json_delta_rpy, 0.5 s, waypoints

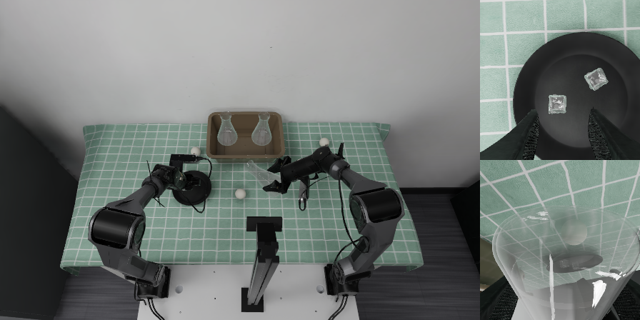R 302 -80 114, 6 70 -71, -96 23 14, 71. L 315 227 74, 35 -3 -93, -6 -100 1, 39. Camera -166 30 1013, 52 -1 -85, -1 -100 0

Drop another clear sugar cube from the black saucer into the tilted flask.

{"right": {"position": {"x": -3.7, "y": 10.7, "z": 17.3}, "rotation": {"roll": 3.9, "pitch": 3.4, "yaw": -3.5}, "grip": 0.30}, "left": {"position": {"x": -1.8, "y": 3.0, "z": 1.0}, "rotation": {"roll": 0.3, "pitch": 0.3, "yaw": 0.7}}}
